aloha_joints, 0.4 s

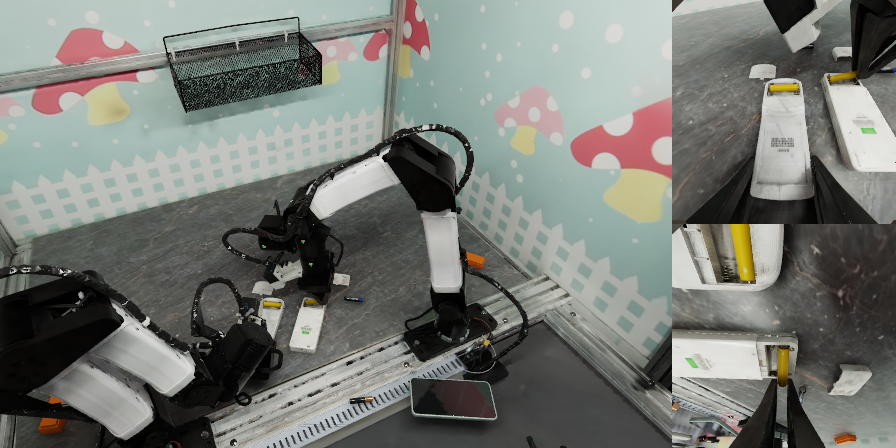R joints 50 103 67 -60 0 -7, 181 -86 35, -7 -10 -99, 84 -54 0, 9. L joints -80 76 7 26 -36 -29, 141 77 13, 69 -46 -56, -57 -82 -1, 52. Camera -416 156 759, 71 -33 -63, -43 -90 -1
[-1.404, 1.331, 0.115, 0.450, -0.633, -0.504, 0.56, 0.880, 1.804, 1.176, -1.056, 0.005, -0.123, 0.09]

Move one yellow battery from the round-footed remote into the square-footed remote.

[-1.404, 1.331, 0.115, 0.450, -0.633, -0.504, 0.13, 0.880, 1.796, 1.151, -1.013, -0.001, -0.123, 0.03]
